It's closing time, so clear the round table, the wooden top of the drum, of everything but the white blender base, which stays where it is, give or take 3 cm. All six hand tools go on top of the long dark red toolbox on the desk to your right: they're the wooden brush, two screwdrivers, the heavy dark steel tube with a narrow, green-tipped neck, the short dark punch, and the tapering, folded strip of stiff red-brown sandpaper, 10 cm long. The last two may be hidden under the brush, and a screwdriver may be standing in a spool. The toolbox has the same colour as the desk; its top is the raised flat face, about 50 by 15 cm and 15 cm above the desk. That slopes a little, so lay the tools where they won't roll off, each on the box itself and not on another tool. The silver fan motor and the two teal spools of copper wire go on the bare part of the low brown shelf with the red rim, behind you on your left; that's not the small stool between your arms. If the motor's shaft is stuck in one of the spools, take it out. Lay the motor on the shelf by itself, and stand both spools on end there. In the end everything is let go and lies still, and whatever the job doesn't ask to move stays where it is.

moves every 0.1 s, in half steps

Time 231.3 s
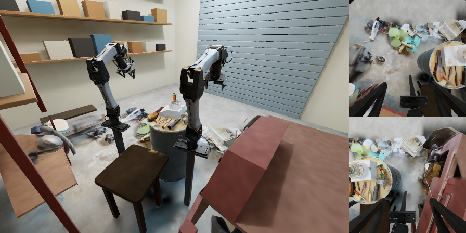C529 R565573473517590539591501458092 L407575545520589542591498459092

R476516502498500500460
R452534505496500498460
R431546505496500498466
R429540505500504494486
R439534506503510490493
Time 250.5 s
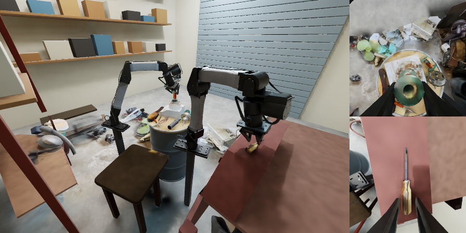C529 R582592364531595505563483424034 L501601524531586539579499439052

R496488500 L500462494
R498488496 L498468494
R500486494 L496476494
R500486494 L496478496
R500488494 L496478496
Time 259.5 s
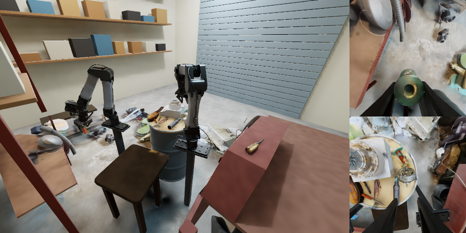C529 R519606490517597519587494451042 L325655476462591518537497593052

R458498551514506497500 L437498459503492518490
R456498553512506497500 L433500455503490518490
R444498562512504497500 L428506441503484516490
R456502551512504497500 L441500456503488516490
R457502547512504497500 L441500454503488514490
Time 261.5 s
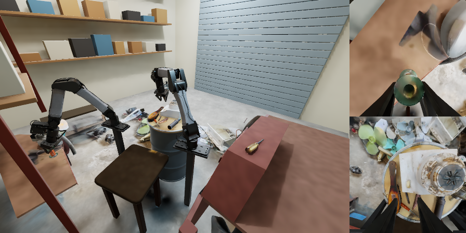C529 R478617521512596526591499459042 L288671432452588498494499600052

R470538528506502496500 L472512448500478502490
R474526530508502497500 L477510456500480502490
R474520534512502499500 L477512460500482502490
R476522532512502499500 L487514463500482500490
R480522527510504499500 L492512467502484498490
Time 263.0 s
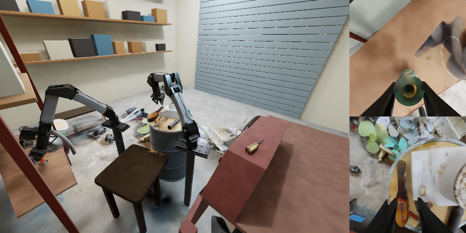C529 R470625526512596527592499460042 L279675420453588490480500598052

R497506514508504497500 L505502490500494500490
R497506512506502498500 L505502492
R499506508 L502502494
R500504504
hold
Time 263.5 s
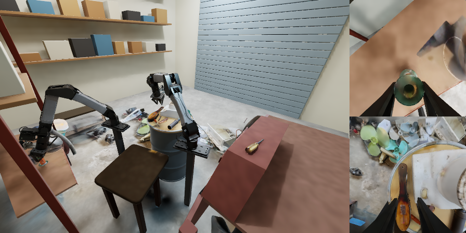C529 R469626528513595530591500459042 L280675419453588490478500598052

hold
R502502498
R500502496
R500502496
R500502496
R500502496
R500502496
R502502496
R502502496
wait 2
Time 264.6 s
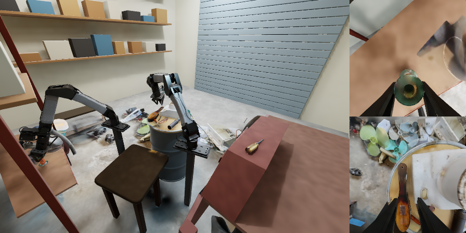C529 R470626528513595529591500459042 L280675419453588489478500598052

hold
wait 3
R482522505 L500520500
R467546510 L498538500
R467546510 L500536500
R475566510 L500530500
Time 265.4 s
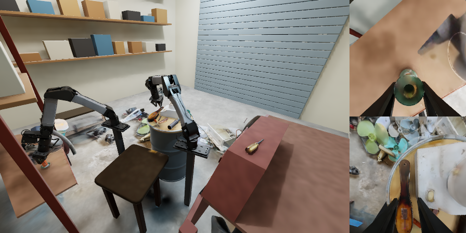C529 R467632527514595528592498461042 L281681420454588490478499598052

R487568513 L492516497
R493566514506504502500 L488504495
R495566512504504502500 L492502495
R493542516506504502500 L492498497
R495524514506504502500 L492496497
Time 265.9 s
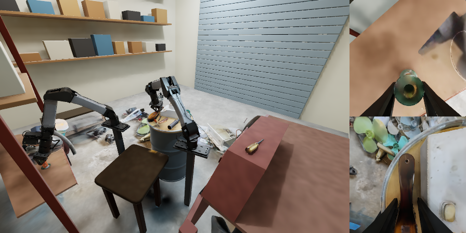C529 R466642528514595528592498461042 L281682419453588490478500598052

R497514512504504502500 L494496498
R499510508 L494496498
R500510506 L494496498
R502510504 L496498498
R502510502500504500460 L498500500500500500530
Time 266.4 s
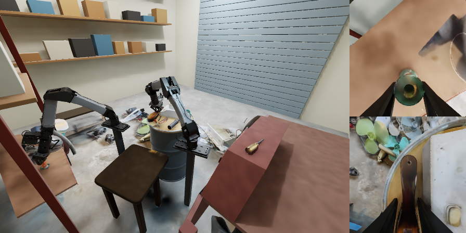C529 R465643529513595529592500460036 L280682419453587489478500598053

R502508502500502500460 L500502500500500500530
R502504502500502500471 L502502500500500500526
R502504502500502500471 L504504502
R502504502500502500471 L506504504
R502504502 L506504504
R497488508 L506490504
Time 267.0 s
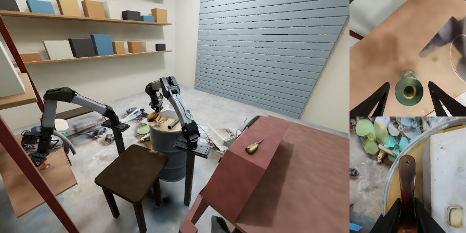C529 R465643529513595530591500459030 L279681418452587489478500598081

R495472514 L506476504
R495434514 L506458504
R498400506 L506440504
R498404500 L504440502
R503428490 L500442500
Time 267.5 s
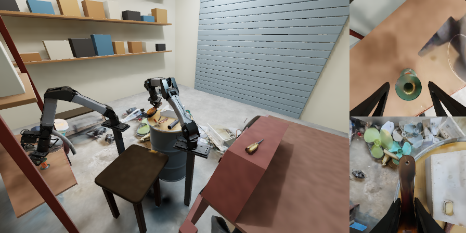C529 R462634534512594533591503459030 L280679419453588489478500598081

R512466477492498495490 L500454500
R512476477492498495490 L504466502
R509476485494498498490 L504468502
R507474488 L502470502
R505474492 L502480502
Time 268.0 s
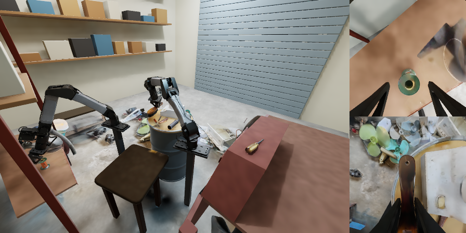C529 R464633531514595529591499458030 L279674418452587489478500598081

R500478496 L506496504
R498482498 L510508507
R496484500 L510512507
R496486502 L504508502
R498490502
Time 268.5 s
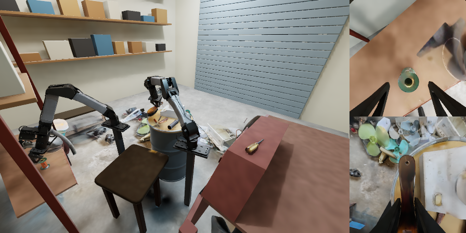C529 R464632531514595529591499458030 L280674419453587489478500598081

R498490502
R496490502
R496490502
R496490502
R498492500
R500494500
R500494500
R500494500
R500494500
hold
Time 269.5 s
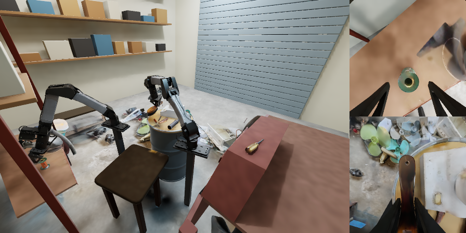C529 R464631531513595530591500459030 L280674419453588489478500598081

hold
R500506500
R500506500
R500506500
R519486487 L514492523500506500511
R536464476 L531482546500512502511
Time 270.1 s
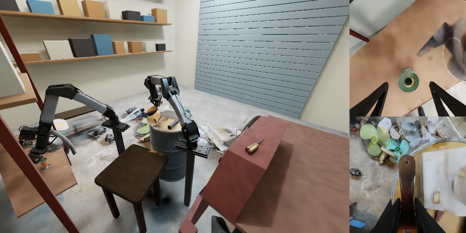C529 R465630529514595528591498459030 L282675420454588490478500598088

R546442469500504500490 L546472565500516502506
R552422476506506504490 L541452573498522506500
R556422476504506502490 L521436574495526514500
R558436470 L519436575497528516500
R559448466498504500490 L527448578499526514500
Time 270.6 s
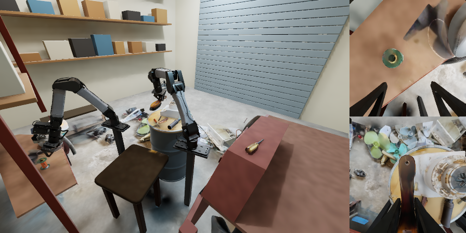C529 R474614524512594532590503457030 L294671433455589495488500599091

R565458456492506497490 L533454578499526512500
R567460453492506497490 L532456580499526512500
R571462453494506498490 L530454580499528514500
R574470447492506497490 L530454580499528514500
R574474447492504497490 L532456580501528512500
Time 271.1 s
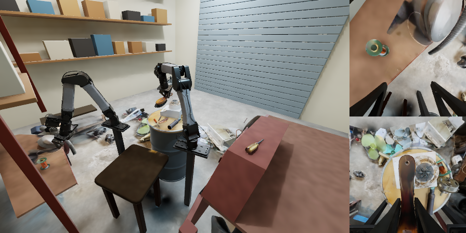C529 R486605516513594531589503454030 L303667446454589500499500600091

R576486447494504498490 L534458581501526512500
R578496445494504498490 L536462583501526510500
R576502449494504498490 L540464583501526510500
R573500457496504500490 L540466583501526510500
R571502459498504500490 L544466583503526508500
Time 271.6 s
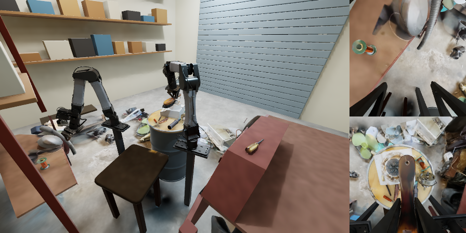C529 R504602503516595527587500450030 L312661462451587507515501599091

R569502461500504502490 L546468583503526508500
R567502463500504502490 L550470584504524506500
R567500465502504502490 L558476584506524502500
R566502467 L562482583506522498500
R569502465500502502490 L565484581506518496500
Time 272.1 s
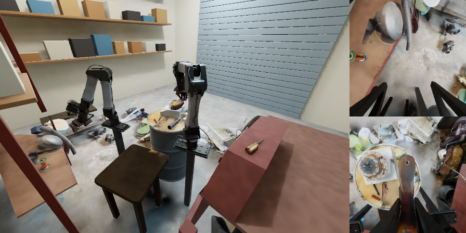C529 R518601493517595526584500446030 L319655475448584514530503595091

R569500465500502502490 L569486579506518494500
R567502465500502502490 L571488573505514492500
R567502463498502502490 L571492567503512492500
R567504463 L574496565501510490500
R567504461496500502490 L576498559499510490500
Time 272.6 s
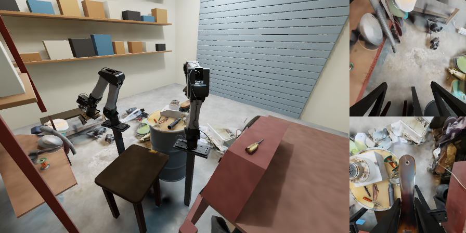C529 R533599483517595526581501442030 L328649493449582526546501589091

R565506456 L574498555499508490500
R565506454494498502490 L573498551497506492500
R565506452494498502490 L571500549497504492500
R566508450492498503490 L569500545497504492500
R564508450492496503490 L565498541494502494500
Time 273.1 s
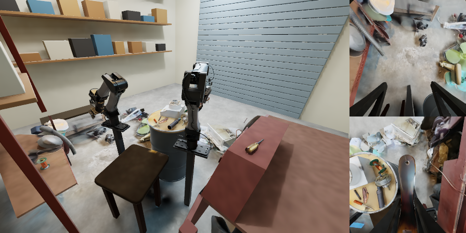C529 R550597472520594526578501437030 L342646510455582535561500579091

R561508452492494505490 L559494538494502496500
R561508452494494506490 L557488538496502498500
R561508454494494506490 L553478540500500502500
R559508454494492506490 L549468544502500504500
R559506456495492508490 L551464542504500506500
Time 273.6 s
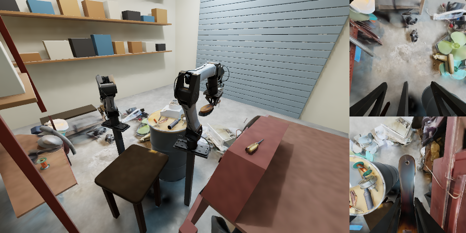C529 R566596461521595523574500433030 L357645521462584539572500570091

R561504458495492508490 L554464536504500506500
R561502466497492508490 L552470528502498504500
R545500485500490506490 L531474514502494504500
R541498493500490506490 L522478508500492504500
R536496495502492506490 L520480503500492506500
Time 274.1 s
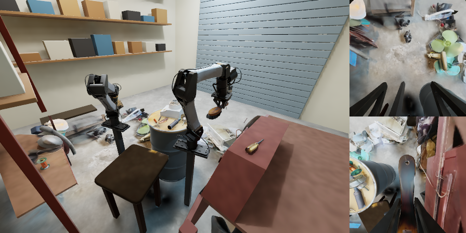C529 R575596452520596521574499433030 L368641527465583542576500565091

R539496493502496506490 L526482506500496506500
R535498492502496506490 L520480505502496506500
R528500498502496506490 L512482503502494506500
R526500500502496506490 L506482500502494506500
R524500502502496506490 L506484502502494506500
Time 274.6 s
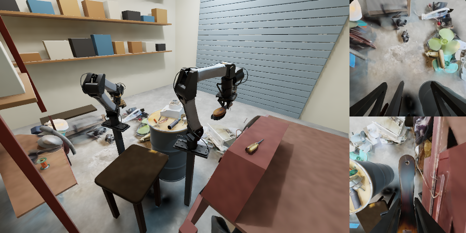C529 R580596449520596521574499433030 L373640529466583543578500562091

R522500502502498506490 L504484502502496506500
R522500502502498506490 L506482502502496506500
R522500502502498506490 L506482502502496506500
R520502505502498506490 L500484502502496506500
R514502507502498506490 L494486500500494506500
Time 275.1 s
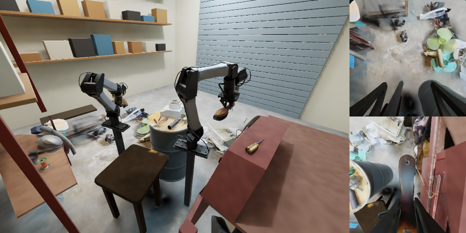C529 R583595447520596521575498434030 L376639530466583544579500561091

R511502511504498506490 L490486497500494506500
R509502511504500506490 L490486497502494506500
R509502511504500506490 L490486499502494506500
R511502511502500506490 L490488499502494506500
R509502509502500506490 L492488499502496504500
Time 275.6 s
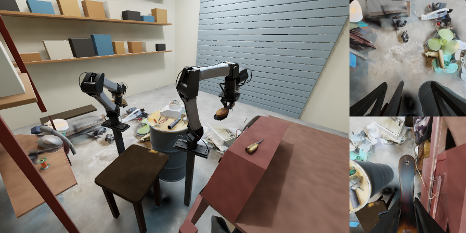C529 R584596448519596521575500434030 L375638530464583543578501562091

R506502504 L496492500
L498496498
hold
L500496502
hold
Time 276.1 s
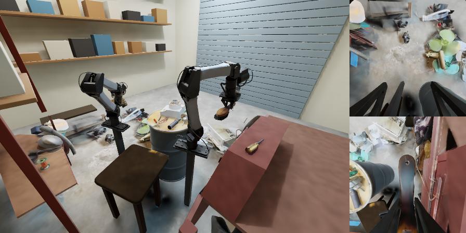C529 R584596449518596522575501434030 L375638530463582543578502563091

hold
R525498484500502500490 L530492504502506500500
R549496465500504500490 L560486508502512500500
R567496453498506500490 L579482512502516500500
R571496453 L576484501500512502500
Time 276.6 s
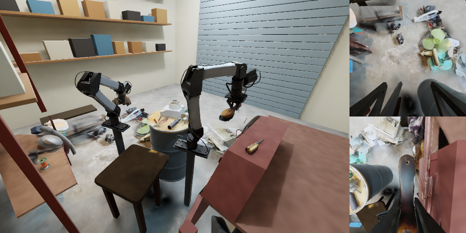C529 R593595443519596521572501430030 L386634533469581550584500554091

R569496457500498500490 L571490491498508502500
R567496457500498500490 L569492483496508504500
R563496454500498502490 L568490479498506504500
R563496454500498502490 L566490475498506506500
R563498454500500504490 L562492470498506506500
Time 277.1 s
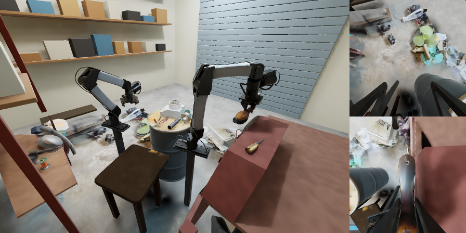C529 R609593432520596520569500428030 L405630531476580555591498542091

R561502454 L560492468498506506500
R561506456500500504490 L559492466497508508500
R559508456 L558490468497508508500
R559508456500500504490 L558490468497508508500
R561510454500502506490 L558490470497508510500
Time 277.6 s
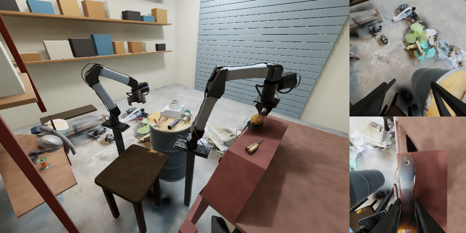C529 R623593423521596519568499426030 L420626527483580558595497532091

R559512456502502506490 L558492470499510510500
R557520456501502508490 L558492472499510512500
R555526456501502508490 L558494472499512512500
R553530458501502508490 L558494474499512512500
R530526474501500508490 L558494474501514512500
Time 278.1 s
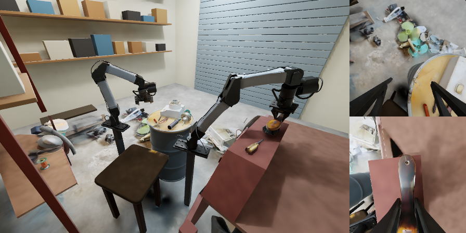C529 R640596411523596517565499424030 L439622521491580560598496520091

R505518490501498508490 L558494474501514514500
R486510505501498510490 L558494474501514514500
R487504507502498506490 L560494476501514514500
R491504507 L558496476501516514500
R494508506 L560496478503516514500
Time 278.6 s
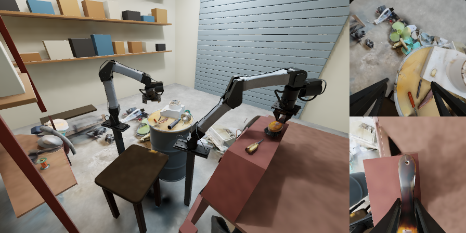C529 R640597410521596518565500424030 L455618516499579561599495509091

R494508506 L560498476503518516500
R496508504 L562498476503518516500
R496508504 L562500478503518518500
R498508502 L562504478503520518500
R498508500 L562508478505522520500
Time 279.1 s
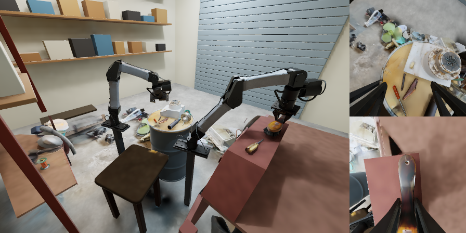C529 R639597411520596518565501424030 L474613510507578562600492498091

R498506500 L562512478505524520500
R498506500 L564518478505524520500
R498504500 L566524479505524520500
L568528479505524520500
L570530477507524521500
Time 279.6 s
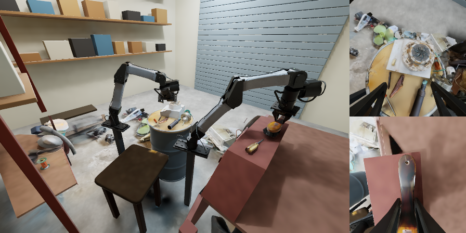C529 R639598411519597518565502424030 L491612505515577562599493485091

L572532477507526521500
L570534477507526519500
L570538479507526519500
L570540479507524519500
L570542479505524518500
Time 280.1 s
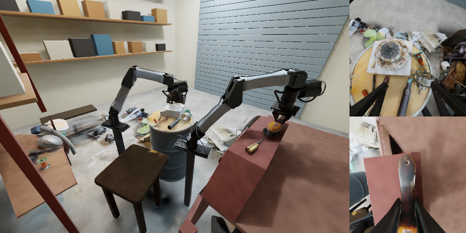C529 R639598411519597518565502424030 L508613500523576561596493472091

L545542485505518518500
L531550488505516518500
L523554490505514518500
L525556490503514518500
L525558490503514516500
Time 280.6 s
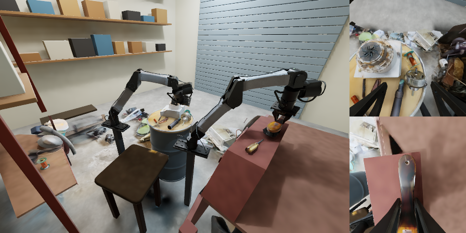C529 R639598411519597518565502424030 L516615498526575560594496465091

L521554491503512516500
L519550491503510514500
L519548491501510512500
L517548491501510512500
L517550493501510512500
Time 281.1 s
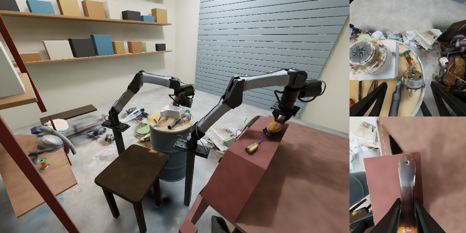C529 R639598411519597518565502424030 L519618497527575560592497462091

L517550491501510512500
L513548493501508512500
L511544493501508510500
L506542494501506510500
L504540496501506510500
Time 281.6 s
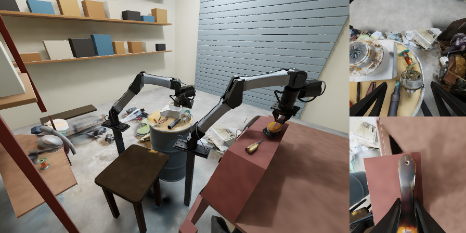C529 R639598411519597518565502424030 L520619497527575560592498460091

L504540496499506510500
L504540496499506510500
L504538496499504508500
L502528496500502506500
L502514496
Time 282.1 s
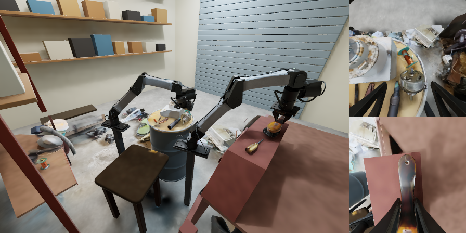C529 R639598411519597518565502424030 L521623497525576560591503459091

L500504498
hold
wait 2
R502514500 L512526497
R502528500 L524552494
R502528500 L526576500
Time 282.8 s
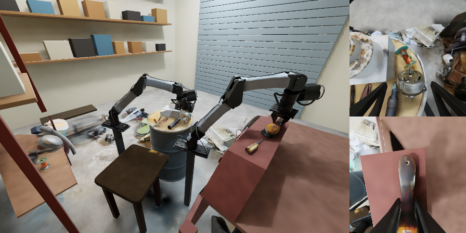C529 R638601411516597519565504424030 L523628496525576560591503458091

R508514499499500492490 L522588508
R508514499 L513572511
R508514499 L507562515
R508514499 L503542512
R508514499 L503532510
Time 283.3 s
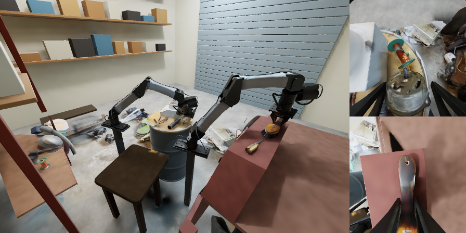C529 R638601411518597519565502424030 L525637496525576560590503457091

R508514499 L503526508
R508514499 L501526508
R508514499 L499526508
R508514499 L497526508
R508514499 L497524508
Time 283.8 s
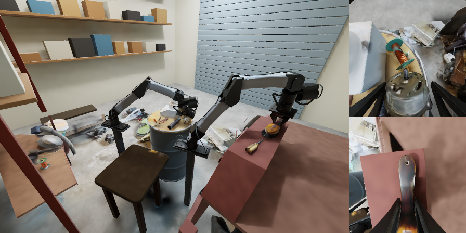C529 R638601411518597519565502424030 L525639496526576560590502457092

R508514499 L498518506
R508514499500500500514 L498506506498498502460
R508514499500500500513 L496494504500498500460
R508514499500500500512 L496488502500498500460
R508508499 L496488504500498500460
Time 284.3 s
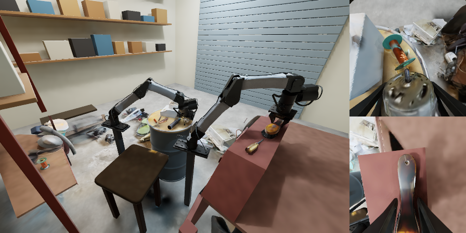C529 R638602411518597519565503424041 L525642497526577559590503457085

R508504499 L496490504500498500460
R504504498 L496490502
R502480500500500498500 L498472502
R502454500498500494500 L498454502
R500430500499500490500 L500422502
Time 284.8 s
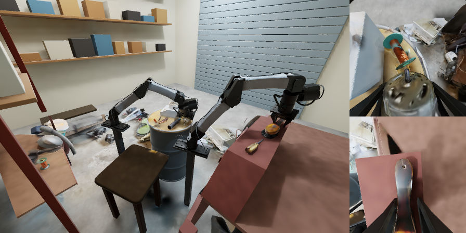C529 R641600411522596518565500424041 L524642496524578558590504457085

R494416502499500488500 L502392502
R484442501 L510394507507500492490
R478472502 L513408509509498489490
R476494502501500510500 L509432511511498489490
R480496503501500508500 L509438513511498489490
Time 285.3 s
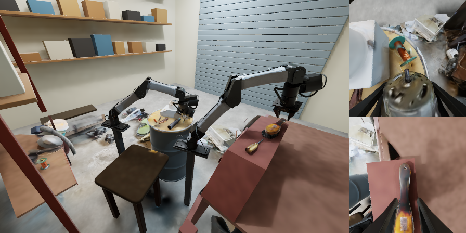C529 R641592411527595518565495424041 L523636496521581555590506457085

R484494503502500506500 L513440513511498487490
R486490503 L515438511511498485490
R488490501 L515440511509498485490
R492492501 L515444511509498487490
R496496502 L511450511509498489490
